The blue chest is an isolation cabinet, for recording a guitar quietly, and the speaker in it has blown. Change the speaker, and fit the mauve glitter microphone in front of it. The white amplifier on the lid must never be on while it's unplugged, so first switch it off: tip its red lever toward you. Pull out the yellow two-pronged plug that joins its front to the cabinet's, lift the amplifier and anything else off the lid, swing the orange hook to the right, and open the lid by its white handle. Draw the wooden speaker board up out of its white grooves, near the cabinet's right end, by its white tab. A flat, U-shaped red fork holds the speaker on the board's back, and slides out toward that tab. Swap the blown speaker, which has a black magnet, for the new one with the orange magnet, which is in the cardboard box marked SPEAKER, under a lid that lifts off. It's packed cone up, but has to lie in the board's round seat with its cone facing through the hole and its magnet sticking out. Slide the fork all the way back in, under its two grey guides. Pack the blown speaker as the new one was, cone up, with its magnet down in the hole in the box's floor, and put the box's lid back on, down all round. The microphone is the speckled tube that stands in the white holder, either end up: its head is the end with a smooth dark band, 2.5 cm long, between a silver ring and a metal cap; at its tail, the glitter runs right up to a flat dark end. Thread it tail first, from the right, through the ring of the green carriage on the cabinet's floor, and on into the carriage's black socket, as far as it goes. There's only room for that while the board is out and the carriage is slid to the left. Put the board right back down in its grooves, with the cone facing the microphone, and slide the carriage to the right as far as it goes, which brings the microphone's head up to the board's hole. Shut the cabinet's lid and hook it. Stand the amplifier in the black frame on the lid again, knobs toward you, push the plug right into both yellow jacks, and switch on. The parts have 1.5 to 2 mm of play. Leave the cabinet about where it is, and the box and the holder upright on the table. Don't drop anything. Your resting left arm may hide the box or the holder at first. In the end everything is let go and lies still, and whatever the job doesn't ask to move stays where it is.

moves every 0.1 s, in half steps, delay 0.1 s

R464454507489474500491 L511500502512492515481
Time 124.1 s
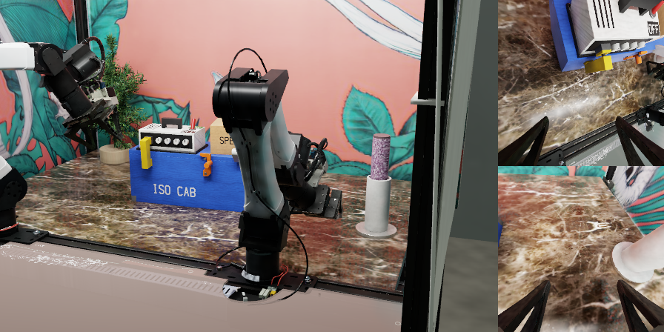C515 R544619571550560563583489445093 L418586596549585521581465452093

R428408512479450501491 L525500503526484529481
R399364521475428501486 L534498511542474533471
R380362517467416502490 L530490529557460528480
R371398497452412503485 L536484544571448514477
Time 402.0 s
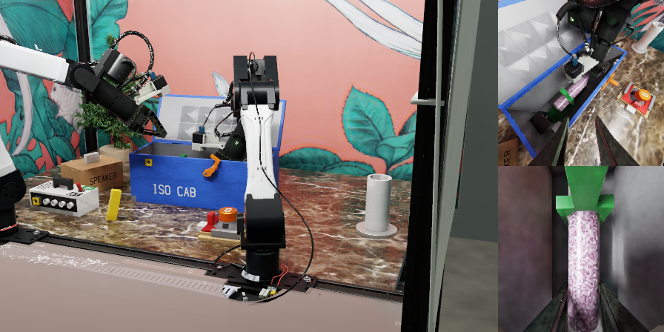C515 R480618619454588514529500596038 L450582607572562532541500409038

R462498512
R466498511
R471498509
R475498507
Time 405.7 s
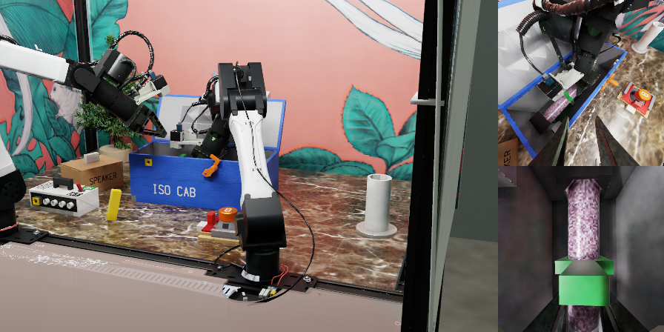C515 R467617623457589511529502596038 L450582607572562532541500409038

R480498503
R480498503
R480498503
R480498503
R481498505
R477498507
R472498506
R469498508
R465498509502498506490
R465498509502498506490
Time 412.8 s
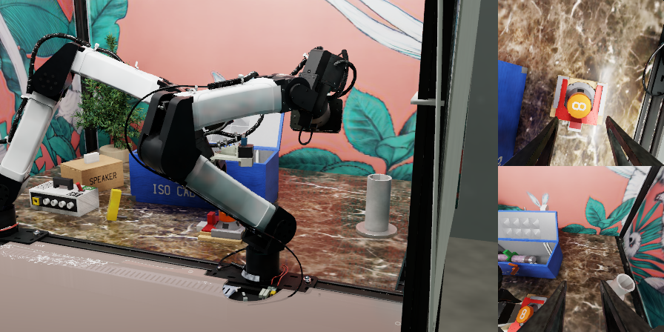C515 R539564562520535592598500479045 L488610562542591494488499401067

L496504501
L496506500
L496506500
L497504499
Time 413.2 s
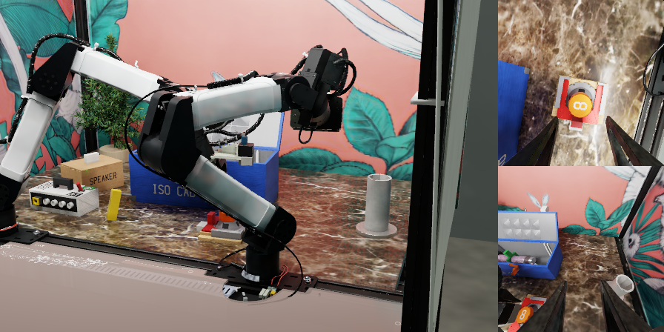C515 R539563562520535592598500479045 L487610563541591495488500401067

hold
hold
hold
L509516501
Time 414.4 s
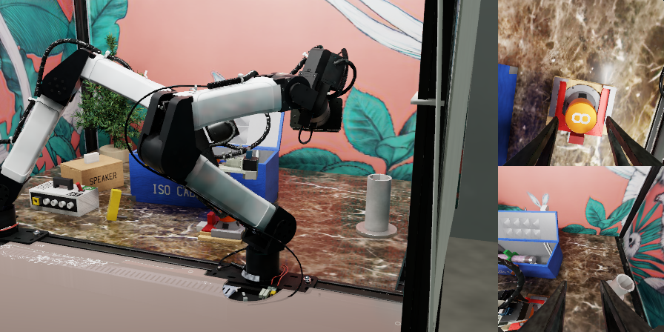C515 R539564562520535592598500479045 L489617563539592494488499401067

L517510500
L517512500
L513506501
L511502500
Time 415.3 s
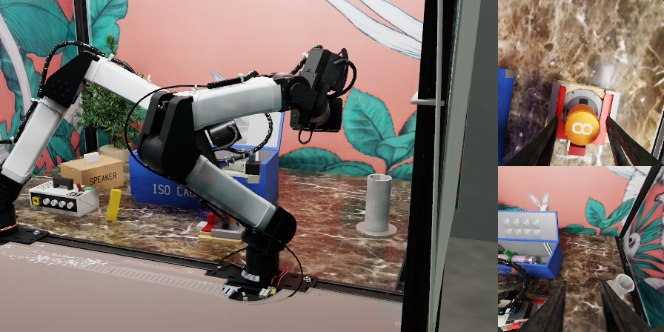C515 R539564562520535592598500479045 L491619563539592494488499401067

L504498500
hold
hold
hold
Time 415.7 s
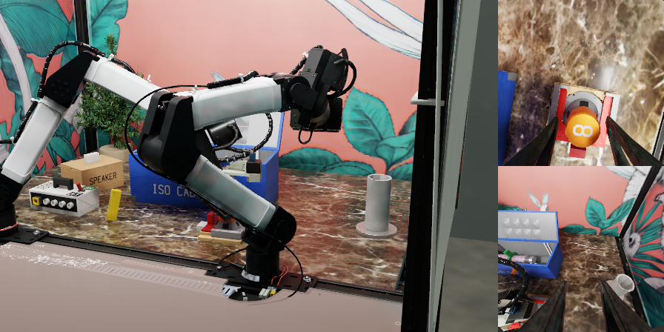C515 R539564562520535592598500479045 L492619563541591495488500401067

hold
hold
L498500501500500500460
L498502501500500500460
L497502499500500500460
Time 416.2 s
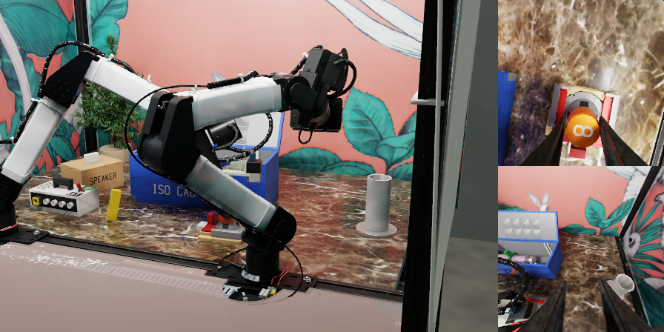C515 R539564562520535592598500479045 L492619563541591494488499401042

L497502499500500500460
L497502499500500500460
L498502501500500500460
hold
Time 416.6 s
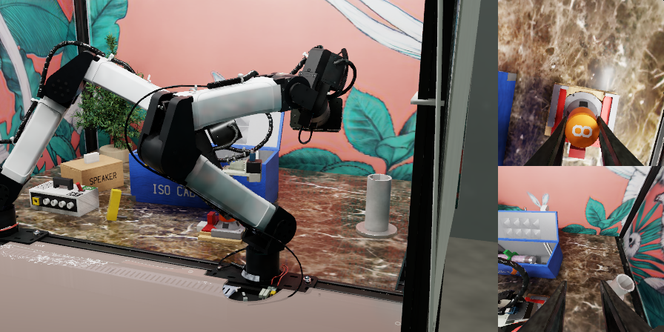C515 R539564562520535592598500479045 L492619563541591494488499401042

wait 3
L498478501
L498456501
L494428500500494500490
L489398500500488500490
L471352502501462497490
L455310504502438493490
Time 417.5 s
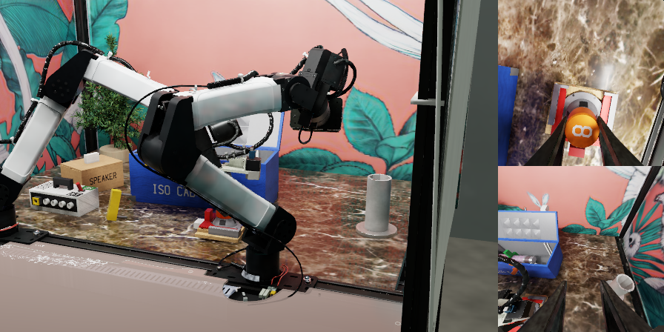C515 R539564562520535592598500479045 L490616563537593496491499400042

R456494504495486474500 L440278505502420489490
R411486508490470450500 L433268508501410487490
R377480508490454429500 L413302531502404489490
R378476499495452419500 L389346552501400497490
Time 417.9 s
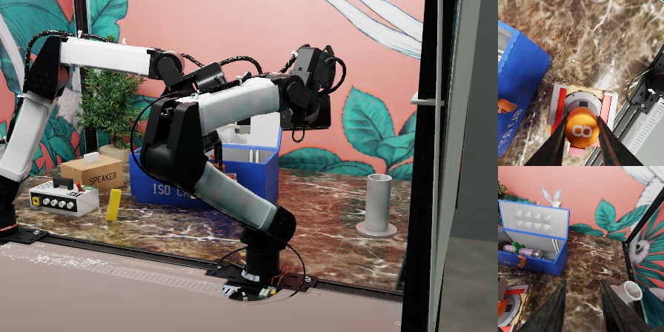C515 R528563564510535593599488494045 L484589562540591509524499403042

R392482498501454418500 L360400583501398504490
R401492503504454419500 L350428606503398503490
R404490506515456422500 L357448624506398500490
R407482509526458422500 L367460635507398497490
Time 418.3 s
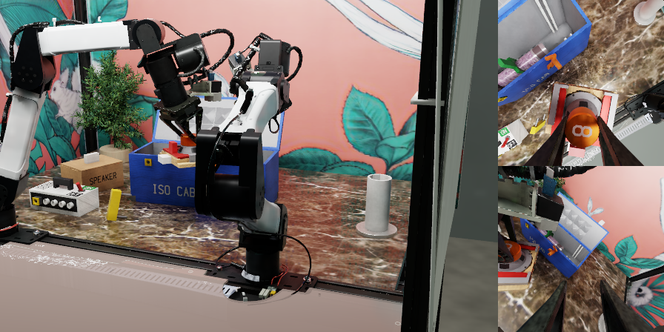C515 R503559564485532594582451530045 L468577571529593524565499424042

R409472515537464428500 L415478649509400495490
R407470520544470434500 L454496663507404497490
R410484527547480442500 L479494619507432497490
R415496534548490446500 L491492567508460499490
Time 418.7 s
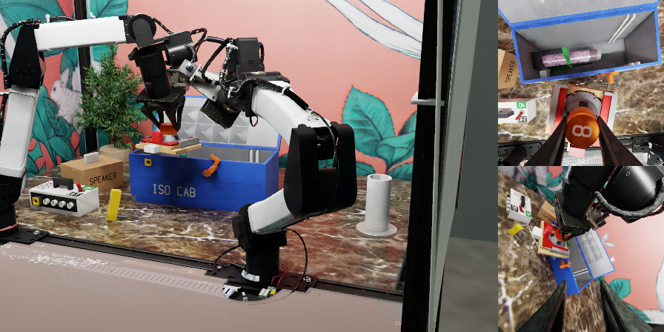C515 R478556563460525588543420542045 L456577598512592536595500469042

R427516534551504453500 L487482518508484499490
R434524534553512459500 L491472499507494497490
R447546530551522466500 L491470504507494497490
R457556529551530470500 L488470507507494497490
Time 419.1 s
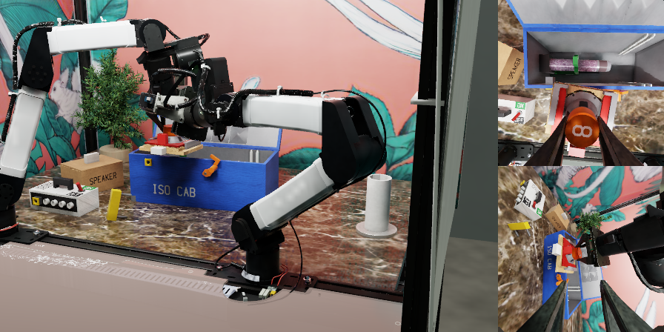C515 R462564565457520588518406530045 L456578599510592537596500474042

R465564526550538475500 L490472508507496497490
R469560525548542480500 L491480505506498500490
R483524541543540495500 L493484503
R497492555537536507500 L496488501
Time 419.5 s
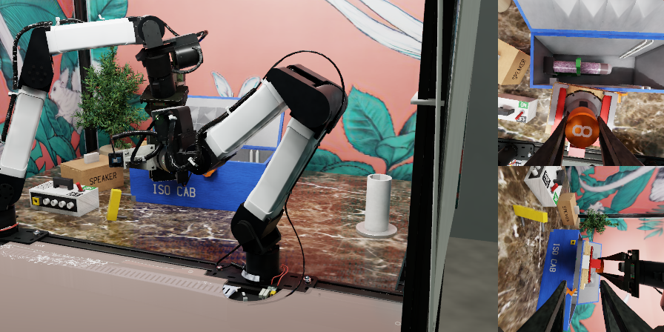C515 R448589569470516594488402513045 L455576600509591540597501476042

R514452544532528522500 L497492499
R521442528524520523500 L499494498
R522444513517514522500 L499494498
R521460509510512515500 L499496498
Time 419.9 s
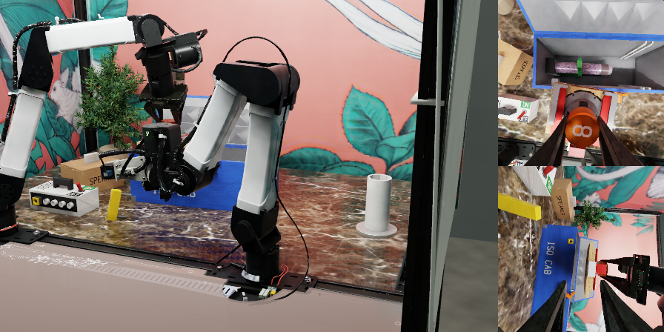C515 R448586573476505597493400503045 L455575600509591540597501476042

R520474507506510511500
R520478507505510509500
R515482505505508509500
R510488503502506506500 L502504499
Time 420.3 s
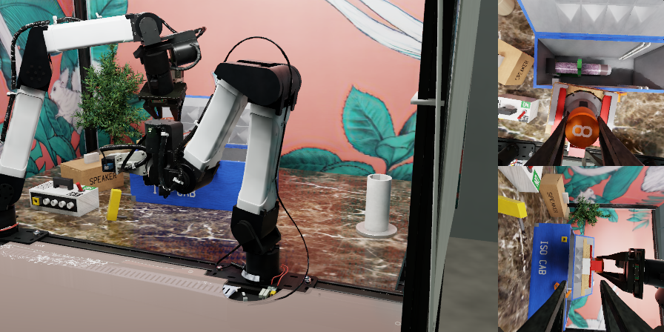C515 R449583574479501598497400501045 L455574600510591540597501476042

R504496500 L502504499
L502504499
hold
R498504501
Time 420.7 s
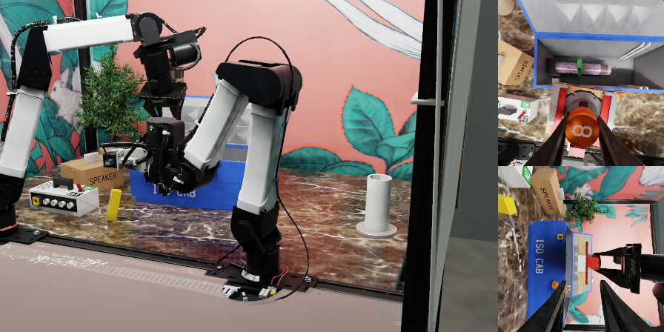C515 R450582574481500598499400500045 L455574600510591540597501476042

R498504501
R498504501
R498506501
R497504499
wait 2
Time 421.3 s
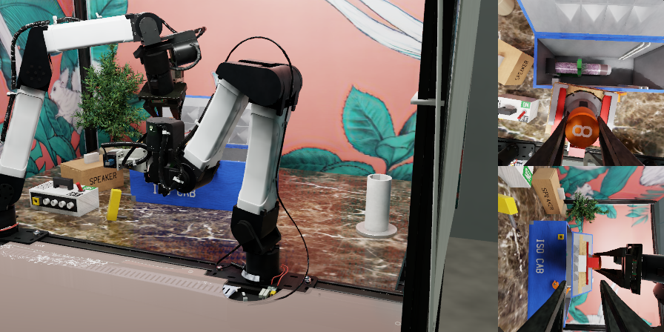C515 R450583574481501598499400501045 L455574600510591540597500476042

hold
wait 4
R496500517504500499500
R490500531
R486502544506500500500
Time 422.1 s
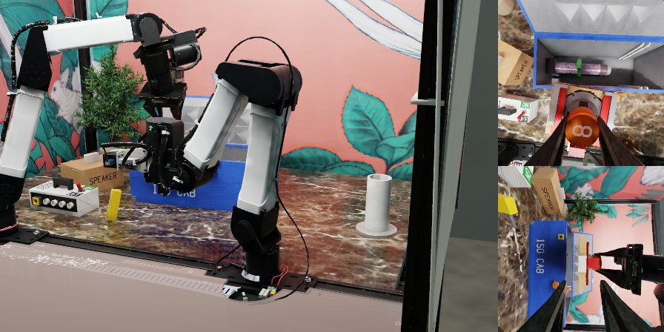C515 R450583576482501598499400500045 L455574600510591540597500476042

R485502540507498497500
R486500525506496498500
R488494519506494500500
R488492519504494500500
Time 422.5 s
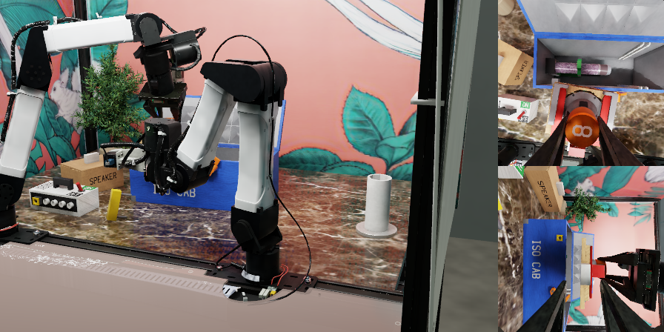C515 R449583581483499599498400499045 L455575600510591540597500476042

R491498521
R490502519
R489506517
R490508519
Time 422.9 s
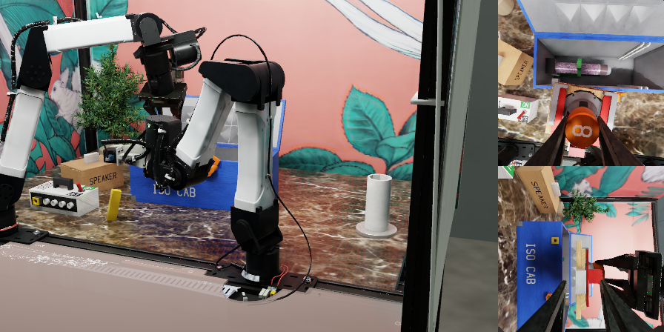C515 R448582585482498598500400498045 L455575600510591540597500476042

R491508516
R493506511
R493506505
R494506502
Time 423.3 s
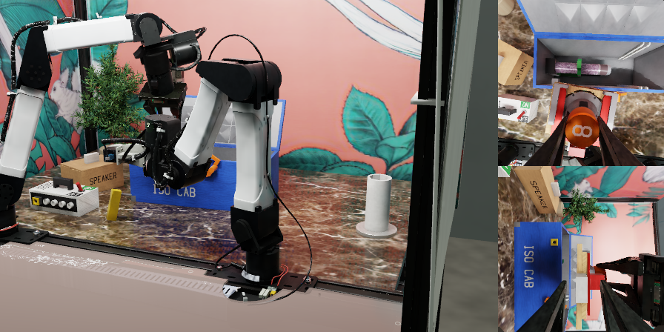C515 R448582586482498598499400498045 L455575600510591540597500476042

R496506501
R496506501
R497504503
hold
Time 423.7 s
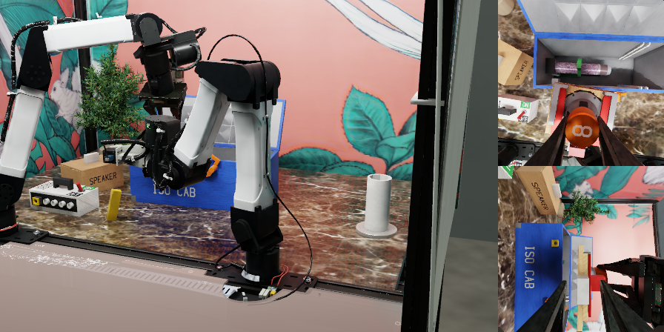C515 R447583586481499598498400498045 L455575600510591540597500476042

hold
hold
hold
hold
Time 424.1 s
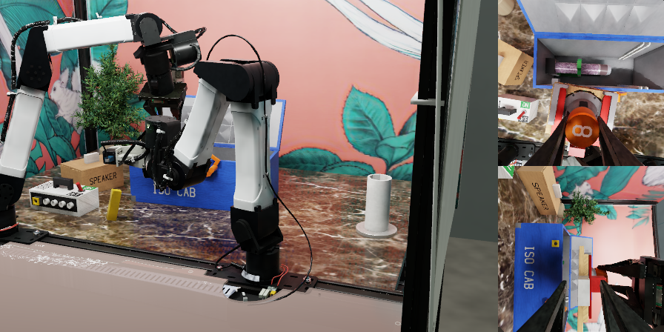C515 R447583587481498598498400498045 L455575600510591540597500476042

hold
hold
R500502500500502500460
R500502500500500500460
R502502499500500500477
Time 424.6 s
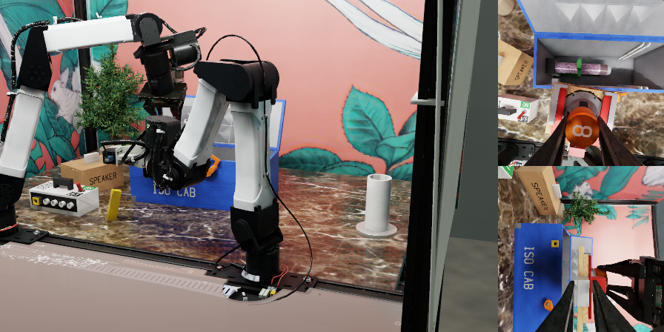C515 R447583587481498598498400498015 L455575600510591540597500476042

R502500499500500500486
R502500499500500500486
R502500499500500500486
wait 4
L500500500500500500526
